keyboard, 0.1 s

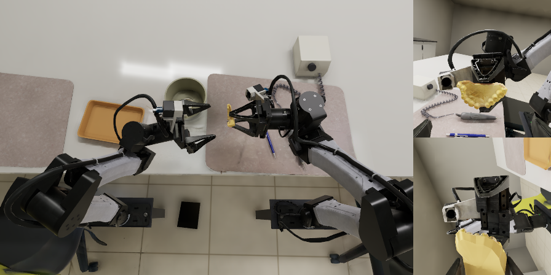R 67 611 246, -100 1 1, 1 97 -24, 38. L -1 616 241, 97 -20 16, 12 -17 -98, 92. Camera 871, -1 95 30, 100 1 0

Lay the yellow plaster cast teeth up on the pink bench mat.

R> x4 L> d8 r1
